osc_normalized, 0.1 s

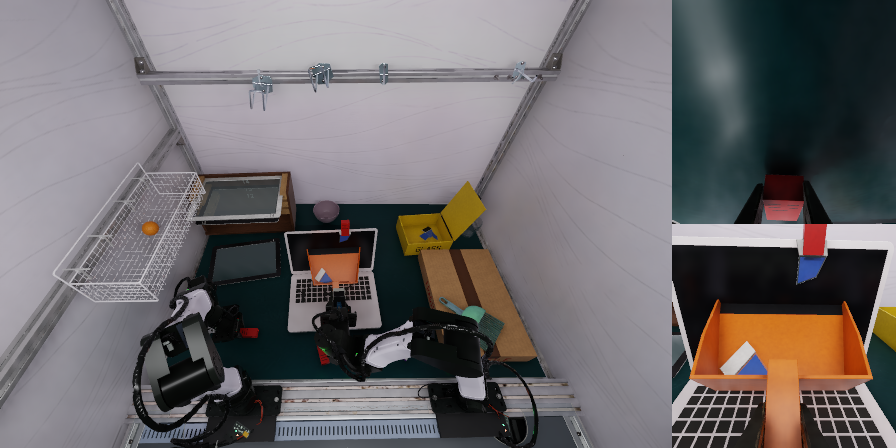R 256 50 122, 99 3 -10, 3 -100 0, 21. L 185 355 22, 4 -25 -97, 100 1 4, 26. Camera -134 52 890, 66 0 -75, -1 -100 0

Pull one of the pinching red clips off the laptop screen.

[0.000, 0.000, 0.000, 0.000, 0.000, 0.000, 1.00, 0.002, 0.000, 0.002, 0.000, 0.000, 0.000, 1.00]
